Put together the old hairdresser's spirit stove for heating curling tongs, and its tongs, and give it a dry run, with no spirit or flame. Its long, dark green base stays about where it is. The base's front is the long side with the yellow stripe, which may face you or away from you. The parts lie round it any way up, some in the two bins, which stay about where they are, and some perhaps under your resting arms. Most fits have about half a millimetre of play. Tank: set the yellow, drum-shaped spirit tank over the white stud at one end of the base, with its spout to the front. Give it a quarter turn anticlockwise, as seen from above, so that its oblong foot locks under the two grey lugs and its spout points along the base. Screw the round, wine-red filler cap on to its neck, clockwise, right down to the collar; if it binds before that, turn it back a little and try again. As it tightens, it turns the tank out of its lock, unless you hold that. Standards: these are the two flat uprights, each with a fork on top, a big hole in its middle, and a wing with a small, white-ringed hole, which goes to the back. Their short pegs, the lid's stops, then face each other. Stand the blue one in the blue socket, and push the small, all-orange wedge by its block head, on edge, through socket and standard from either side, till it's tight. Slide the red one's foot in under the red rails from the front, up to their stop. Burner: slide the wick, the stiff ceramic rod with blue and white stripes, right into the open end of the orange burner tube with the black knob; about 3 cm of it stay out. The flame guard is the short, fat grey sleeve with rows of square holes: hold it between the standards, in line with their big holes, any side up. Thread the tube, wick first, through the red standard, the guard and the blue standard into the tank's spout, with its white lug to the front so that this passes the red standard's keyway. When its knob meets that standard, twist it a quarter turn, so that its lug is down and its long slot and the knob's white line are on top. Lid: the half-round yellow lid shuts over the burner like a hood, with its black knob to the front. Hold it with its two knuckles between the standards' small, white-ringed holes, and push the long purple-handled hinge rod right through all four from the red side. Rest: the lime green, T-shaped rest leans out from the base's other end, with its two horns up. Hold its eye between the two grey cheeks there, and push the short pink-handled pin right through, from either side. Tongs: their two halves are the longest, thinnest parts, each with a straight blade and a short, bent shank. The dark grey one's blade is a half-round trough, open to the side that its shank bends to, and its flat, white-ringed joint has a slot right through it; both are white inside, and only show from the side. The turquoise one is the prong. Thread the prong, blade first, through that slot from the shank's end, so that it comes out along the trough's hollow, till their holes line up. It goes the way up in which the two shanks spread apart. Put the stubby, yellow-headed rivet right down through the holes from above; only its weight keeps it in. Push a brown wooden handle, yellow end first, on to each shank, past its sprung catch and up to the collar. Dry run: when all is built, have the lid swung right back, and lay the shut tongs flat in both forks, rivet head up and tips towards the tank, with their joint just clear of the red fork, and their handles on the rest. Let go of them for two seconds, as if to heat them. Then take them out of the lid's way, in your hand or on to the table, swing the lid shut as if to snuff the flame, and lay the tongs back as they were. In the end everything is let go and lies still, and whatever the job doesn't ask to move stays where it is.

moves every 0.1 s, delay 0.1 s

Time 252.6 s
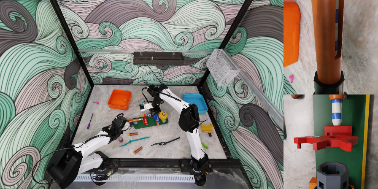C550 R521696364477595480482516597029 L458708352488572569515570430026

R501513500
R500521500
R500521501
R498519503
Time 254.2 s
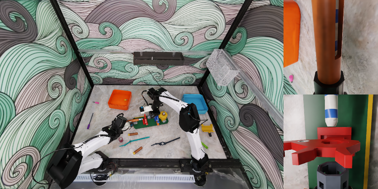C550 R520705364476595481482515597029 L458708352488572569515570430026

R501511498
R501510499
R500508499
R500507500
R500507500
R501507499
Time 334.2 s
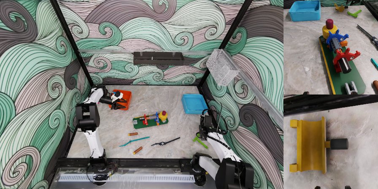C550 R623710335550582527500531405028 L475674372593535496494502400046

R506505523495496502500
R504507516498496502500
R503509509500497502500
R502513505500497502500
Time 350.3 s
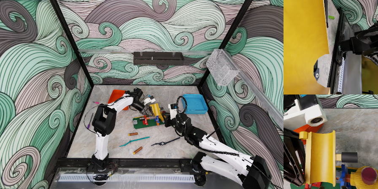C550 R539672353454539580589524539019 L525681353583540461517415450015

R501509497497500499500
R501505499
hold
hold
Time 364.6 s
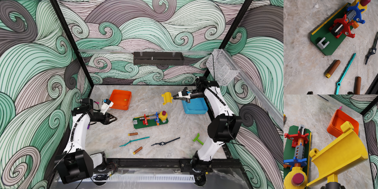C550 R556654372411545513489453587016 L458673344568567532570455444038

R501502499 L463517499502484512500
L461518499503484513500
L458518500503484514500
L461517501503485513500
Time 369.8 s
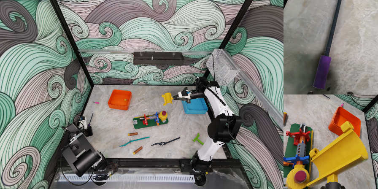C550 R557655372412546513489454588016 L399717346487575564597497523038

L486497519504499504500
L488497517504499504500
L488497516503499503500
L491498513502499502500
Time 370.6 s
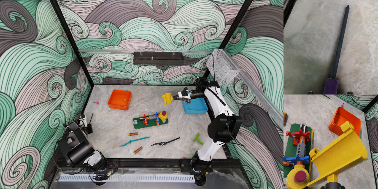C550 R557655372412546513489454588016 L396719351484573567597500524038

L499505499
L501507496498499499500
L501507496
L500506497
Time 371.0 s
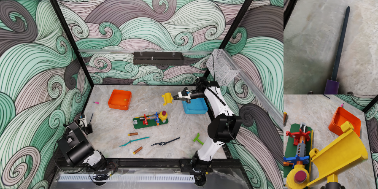C550 R557655372412546513489454588016 L396719351484572567597500524038

L500505498
L500505498
L500505498
L500505498
L500504498
L500503499
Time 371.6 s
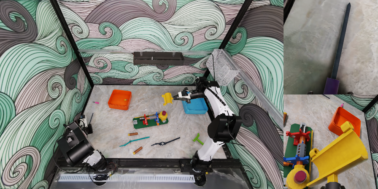C550 R557655372412546513489454588016 L396720351484573566597500524038

hold
hold
hold
L499499500501500500462
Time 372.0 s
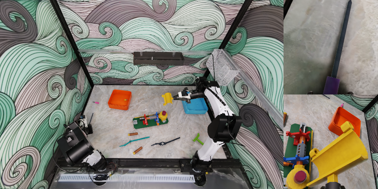C550 R557655372412546513489454588016 L396721351484574566597499524038

L499499500500500500462
L500499500500500500484
L501500501500500500488
L500500500500500500488
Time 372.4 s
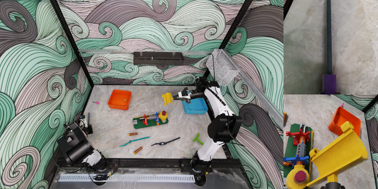C550 R557655372412546513489454588016 L396721351484574566597499524013

L500500500500500500488
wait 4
R498499499499502500490 L499495499
R497498498497504500490 L498491499
R494495497494509500490 L498477496500501501490
R492492497491513499490 L496461495501503502490
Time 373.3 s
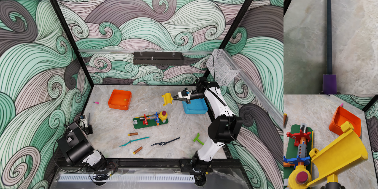C550 R557655371412546514491456590016 L397721350484574565597499525013

R493494500493511498490 L495463497502503502490
R493497502492512497490 L498463494502506502490
R494503505491513496490 L505467489500509500490
R494507504489515495490 L506461486500511500490
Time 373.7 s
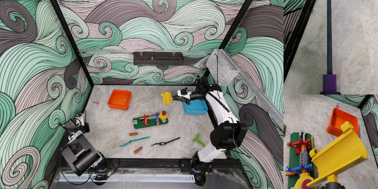C550 R554651369413545519502464593016 L394709349482572567597502524013

R494504505489516494490 L508452490502515502490
R494502505490517494490 L513451491502518503490
R495503507490517494490 L519456491502520502490
R495505507490518494490 L526458492503522502490
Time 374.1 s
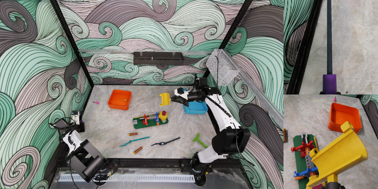C550 R551651367416550523513476596016 L392695346484570570599507515013

R496505507489519494490 L530458493504523503490
R497505508491518495490 L530463494504522503490
R497504508491520495490 L534462496505523503490
R496504508490521495490 L537462496506524504490
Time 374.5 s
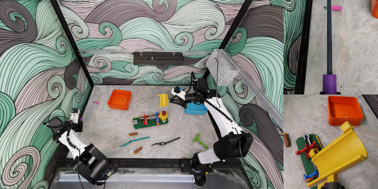C550 R549652365421555527525489596016 L397683344494567574599512498013

R497503509493518495490 L534469497506521503490
R497502510493519495490 L538469497507522503490
R497503510492521494490 L543470498508524503490
R497503510494518495490 L537474499507520502490
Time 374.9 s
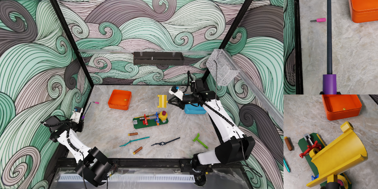C550 R546654364427561531539500592016 L404675343504564576596518481013

R497502509493519495490 L542473499508522503490
R498502510493521495490 L548474498509524503490
R498501510495518495490 L542477498508520502490
R498500509495519495490 L545478497509521502490
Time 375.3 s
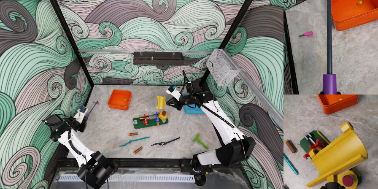C550 R543656362433567532552511585016 L414670343515561578590524464013

R498499508494521495490 L548479497510522502490
R499497509496518495490 L543482497509520501490
R498495509496519495490 L546483496510520501490
R498494510495521495490 L549486495510521501490
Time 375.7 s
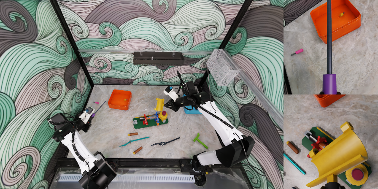C550 R541658361440573532563518575016 L424666343525557579581532451013

R497494511497518496490 L545490495508519500490
R496498511495519496490 L547495494508519499490
R497502512494521495490 L548498494508520499490
R496502513495518495490 L543500495507518498490
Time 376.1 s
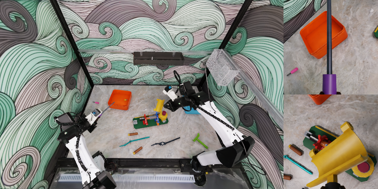C550 R540658359447578533574524563016 L437664342537552577569540440013

R496502513495519495490 L542498495508517498490
R496502513494519495490 L543499496509517499490
R496501513495518495490 L543500495509517499490
R495502512495518495490 L541502496509515499490
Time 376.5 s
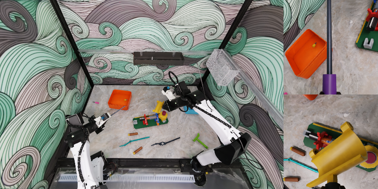C550 R537660358453583531583528549016 L451666340552548571555545430013

R496503511495519495490 L538505498509513500490
R495503511495518495490 L538507499509512500490
R495503511495518495490 L536508500510511500490
R495504511496518495490 L534508503510510500490
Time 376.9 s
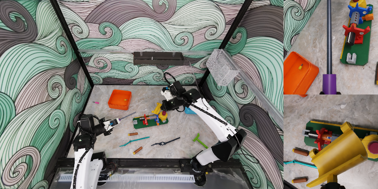C550 R535661356460587528589531533016 L465670337565543563541550424013

R495505511495518495490 L535509504511510500490
R497503511498514495490 L523502506510505500490
R497502512498514495490 L522503507510504499490
R496503511498514495490 L525505508511505499490
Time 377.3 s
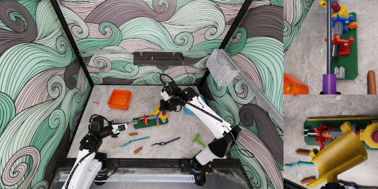C550 R534663355465591523593532517016 L476676336572541556529555422013

R494504510497515495490 L533513506511509499490
R495504511499512495490 L524508507509506498490
R495506510498513495490 L522506511511504497490
R495506510497514495490 L526504511513505496490
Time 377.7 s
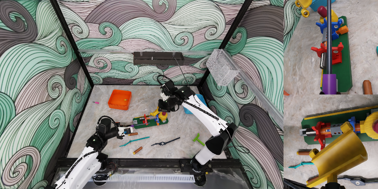C550 R532665354469593519595531504016 L485684335577540550521558421013

R493506510496515495490 L533510510513508496490
R492508509495516494490 L533514512513507496490
R493510508494516494490 L531510517514506495490
R494510507495516494490 L528503518516505493490
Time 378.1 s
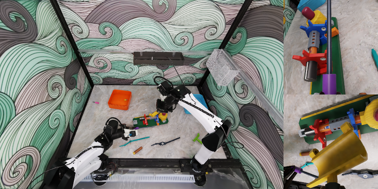C550 R530666353472595514595529489016 L494696336580541543512559421013

R493512506493518494490 L524494518517504492490
R491514504491520493490 L522487517517503491490
R489517504490521493490 L516480513516502492490
R489521502488522493490 L511478510513501493490
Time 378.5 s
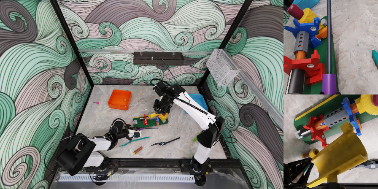C550 R527669352477597507592524470016 L500704339583538541510562422013

R492522501490519494490 L506478507511501494490
R493520503493516495490 L504484504508501496490
R494518503495512496490 L503489502505501498490
R495515504498507496490 L503492501504501498490
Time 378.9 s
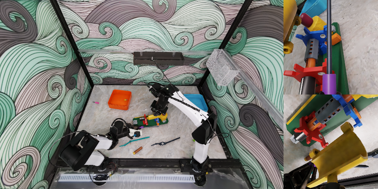C550 R525674351479598499585517451016 L501701341584532544512567427013

R497517505499504495490 L502493501503501499490
R497519506500502495490 L502494501
R497521507501501495490 L502496500
R497521508501501495490 L502496500
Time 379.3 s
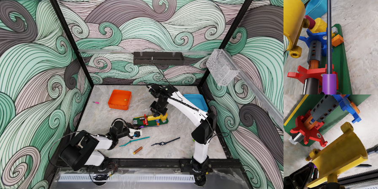C550 R524676350479598496582515445016 L501700341584530544513569428013

R497520509502500495490 L501497500
R497518509503500496490 L501497501
R497515509503499496490
R498513509503499496490
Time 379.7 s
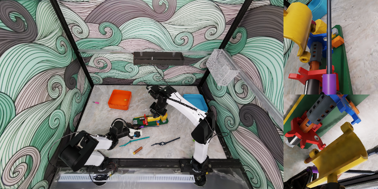C550 R524679350480598494582513444016 L502699341585530544512569429013

R497509509504499496490
R498509509504499496490
R498509509504499496490 L500502499
R498509509504499496490 L500502499
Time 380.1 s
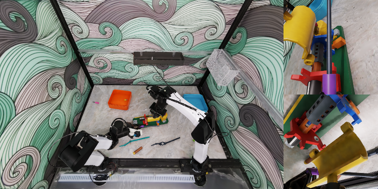C550 R524680350480598495582514444016 L502698342585529544513570429013

R499509507503499496490 L500502499
R501507506503499496490 L500502499
R502503505502500498490
R502500503
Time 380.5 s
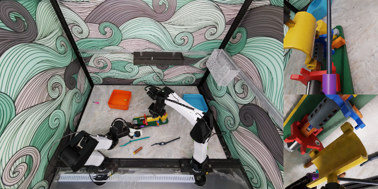C550 R523682352482598496582513445016 L502698341585529544513570429013

hold
hold
hold
hold
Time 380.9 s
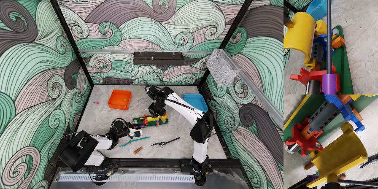C550 R523682352483598497583513445016 L502699341585530544512569429013

R501502500
R501504499
R500507499
R500507498499499500490
R500504499
hold
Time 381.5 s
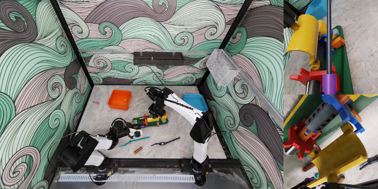C550 R523684352484599496583512445016 L502699341585530544512569429013

hold
hold
hold
hold
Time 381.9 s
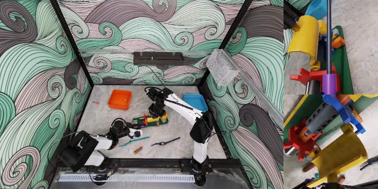C550 R523685352484599496583512445016 L502699341585530544512569429013

hold
R500498499
R499498499
R500498500
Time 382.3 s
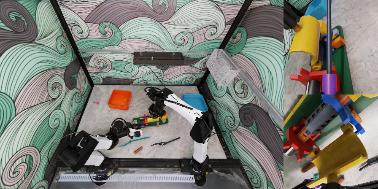C550 R523685352484599496583511445016 L502699341585530544512569429013

R500499500499500502490
R500502500
R500505500
R501503501
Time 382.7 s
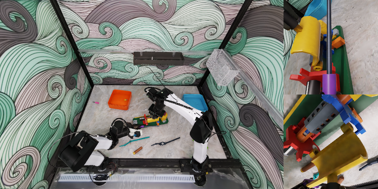C550 R523686352484599495583511446016 L502699341585530544512569429013

R500503502
R500503503
R500503502
R500503502
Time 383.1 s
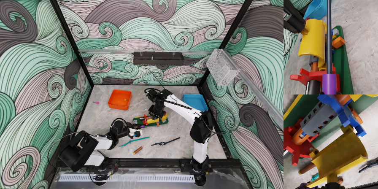C550 R523688351484599494584511446016 L502699341585530544512569429013

R500503502
R500501502
R500500502
R499499503502501502490
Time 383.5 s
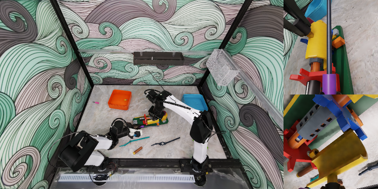C550 R523691351484599494584510446016 L502699341585530544512569429013

R500498502
R500497501
R500500500500500500490
hold
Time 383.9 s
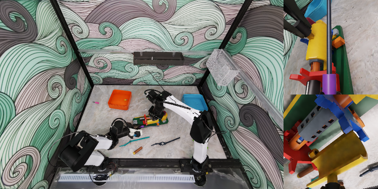C550 R523691351484598495584511446016 L502699341585530544512569429013

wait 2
R500498501501501501490
R501497502502502501490
R501497502
R501497502
R500497502
R500497502
R500497502
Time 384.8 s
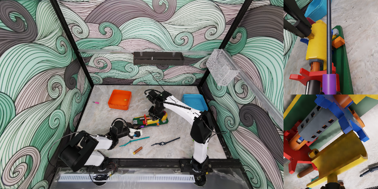C550 R523691351483598495583511446016 L502699341585530544512569429013

R500497501
R500497501
R500497501
R500498501
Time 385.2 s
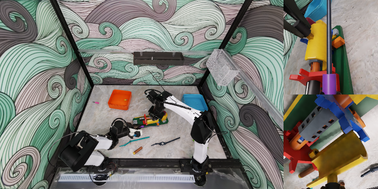C550 R523691352483598496583512445016 L502699341585530544512569429013

R500498501
R500498501
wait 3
R500498501
R500498501
R500498501
R501498501
R500498501
hold
hold
